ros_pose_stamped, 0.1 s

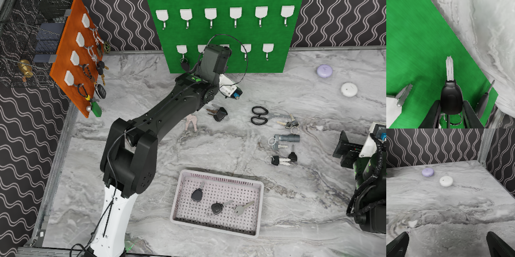R 364 -343 88, 93 -16 -33, -18 -98 -4, 90. L 587 74 122, 81 7 -59, -50 62 -61, 25. Camera -3 -1 868, 44 13 -89, 7 -99 -11
right_pose: {position: {x: 0.3639, y: -0.3426, z: 0.0876}, orientation: {x: 0.812, y: -0.087, z: 0.576, w: 0.038}}
right_gripper: {position: 0.0902}
left_pose: {position: {x: 0.5874, y: 0.0738, z: 0.1225}, orientation: {x: -0.402, y: 0.796, z: -0.171, w: 0.420}}
left_gripper: {position: 0.0251}

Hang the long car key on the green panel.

right_pose: {position: {x: 0.3639, y: -0.3427, z: 0.0879}, orientation: {x: 0.811, y: -0.087, z: 0.577, w: 0.038}}
left_pose: {position: {x: 0.5876, y: 0.0736, z: 0.1227}, orientation: {x: -0.400, y: 0.796, z: -0.172, w: 0.421}}
left_gripper: {position: 0.0211}
